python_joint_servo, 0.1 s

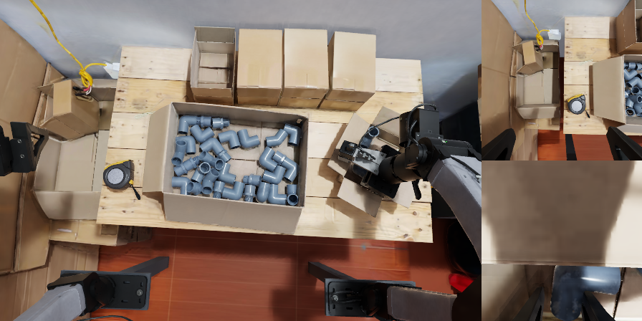R joints -4 96 57 -50 -6 -68, 282 -308 16, 2 12 -99, 90 -44 -4, 37. L joints 11 76 100 -83 6 10, 280 352 301, 50 0 -86, 0 -100 0, 92. Camera 154 -2 753, 21 0 -98, 3 -100 0
right.servo_j([-0.077, 1.675, 1.003, -0.872, -0.110, -1.192])
right.gripper.move(0.037)
left.servo_j([0.198, 1.334, 1.744, -1.452, 0.106, 0.176])
left.gripper.move(0.092)

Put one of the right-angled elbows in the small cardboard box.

right.servo_j([-0.070, 1.671, 1.013, -0.888, -0.122, -1.184])
right.gripper.move(0.041)
